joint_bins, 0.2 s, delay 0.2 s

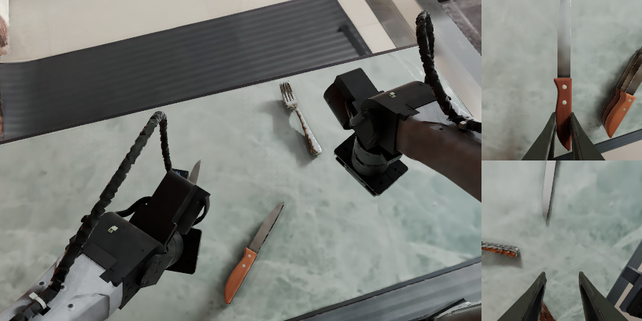R joints 7 92 66 -62 15 76, 289 -317 96, 6 -25 -97, -93 -36 3, 48. L joints -49 102 74 -47 -8 -22, 269 39 90, 29 -10 -95, -43 -90 -3, 21. Camera 91 -22 701, 43 -13 -89, -29 -96 0

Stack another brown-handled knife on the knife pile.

102 147 149 132 130 113 132 120 131 124 137 129 130 0
